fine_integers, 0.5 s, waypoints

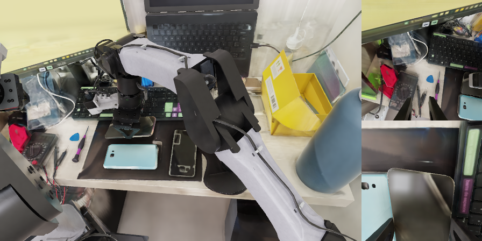R 318 206 46, -3 20 -98, 100 7 -2, 72. L 250 410 206, 61 15 -78, 26 -97 2, 24. Camera -85 -4 561, 63 10 -77, 10 -99 -5
31815,20571,4592,-20342,-21717,-1860,7245,25035,40956,20595,-28688,-3831,-10237,2427

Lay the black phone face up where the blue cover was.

31969,20613,4820,-20395,-21702,-2186,3101,25034,40992,20623,-28734,-3834,-10171,2422
